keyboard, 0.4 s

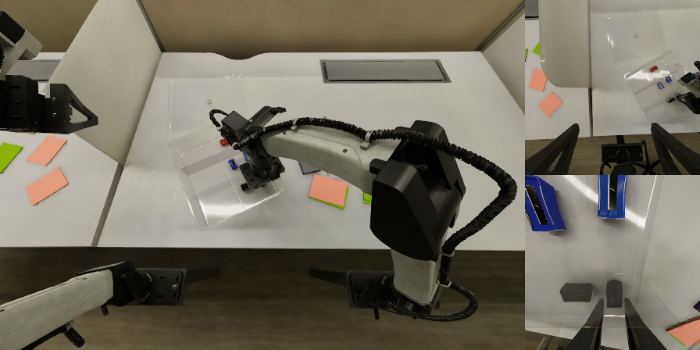R -4 529 219, 0 100 0, 89 0 45, 27. L -340 257 222, 3 89 46, 100 -1 -4, 94. Camera 554, -1 91 41, 100 1 0

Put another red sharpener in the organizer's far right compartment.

R> d7 r71 w2 i7 q2 j7
